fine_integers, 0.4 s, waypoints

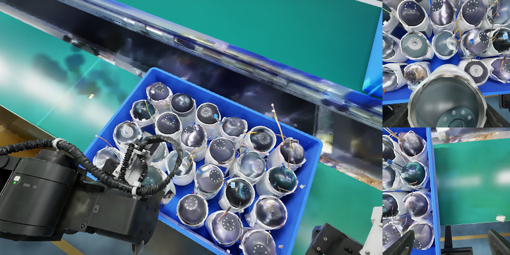R 226 -328 270, 46 -4 -89, -8 -100 0, 91. L 142 65 278, 41 -9 -91, -5 -100 8, 82. Camera 117 -60 735, 37 20 -90, 48 -88 0
22617,-32792,26952,30312,-1169,7368,9131,14162,6543,27770,29855,-452,6514,8199

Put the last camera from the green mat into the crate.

22614,-32793,26949,30312,-1166,7352,9112,14808,6051,27041,29944,-70,6932,6624
